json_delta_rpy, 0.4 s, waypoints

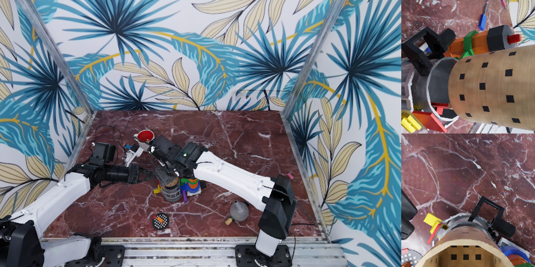R 247 44 213, 36 32 -88, 68 -74 1, 65. L 241 116 173, 14 -86 -49, -30 -51 81, 23. Camera -109 -65 883, 62 -1 -78, 0 -100 1

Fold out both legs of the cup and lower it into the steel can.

{"right": {"position": {"x": -0.3, "y": -0.1, "z": -6.6}, "rotation": {"roll": 0.2, "pitch": 0.0, "yaw": 0.1}, "grip": 0.54}, "left": {"position": {"x": 0.1, "y": 0.0, "z": 0.3}, "rotation": {"roll": 0.0, "pitch": -0.1, "yaw": 0.0}, "grip": 0.25}}
